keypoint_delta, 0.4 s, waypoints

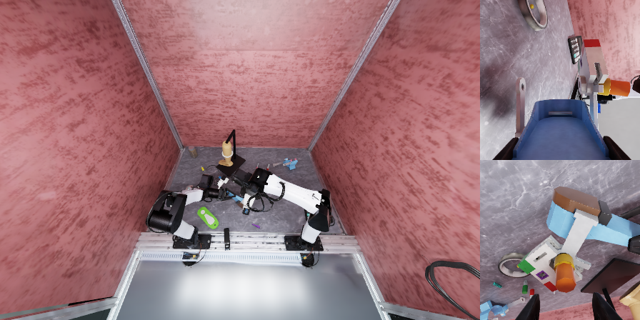R 60 682 335, -4 96 28, -97 -11 23, 43. L -37 766 356, 96 29 -3, 28 -92 -27, 68. Camera 873, 1 77 64, 100 -1 0

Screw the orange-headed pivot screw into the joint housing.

R499522507507500498498500502 L500500500489538511511462489
